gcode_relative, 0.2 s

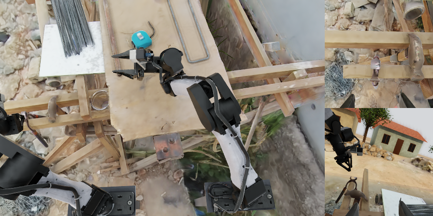R 427 167 199, -4 98 18, 95 -2 30, 44. L 296 554 70, 60 7 -80, 12 -99 1, 50. Camera -22 23 872, 39 0 -92, -4 -100 -1

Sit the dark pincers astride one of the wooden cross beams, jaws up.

M2
